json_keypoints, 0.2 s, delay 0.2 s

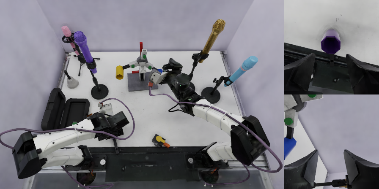R 403 -111 292, 92 39 -4, 19 -35 92, 55. L 125 175 94, 41 12 -91, 27 -96 0, 68. Camera -157 12 948, 51 1 -86, -1 -100 -1
{"right": {"points": [293.0, -158.3, 296.1, 396.3, -98.1, 257.1, 410.4, -124.4, 325.9]}, "left": {"points": [76.2, 161.4, 202.6, 136.9, 132.9, 93.8, 113.2, 218.0, 94.1]}}

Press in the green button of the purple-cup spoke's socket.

{"right": {"points": [293.0, -158.3, 296.2, 396.3, -98.2, 257.2, 410.4, -124.4, 325.6]}, "left": {"points": [84.1, 161.8, 189.7, 144.3, 132.1, 80.6, 120.3, 218.4, 80.6]}}
